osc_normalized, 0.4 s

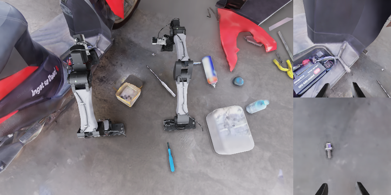R 526 -162 72, 14 44 -89, 99 -10 10, 40. L 336 236 426, 82 1 -57, 9 -99 12, 32. Camera -164 -5 1298, 27 -2 -96, -8 -100 0

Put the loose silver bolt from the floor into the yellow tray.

[0.000, -0.006, 0.005, 0.001, -0.007, 0.005, 0.12, 0.000, 0.000, 0.000, 0.000, 0.000, 0.000, 0.30]
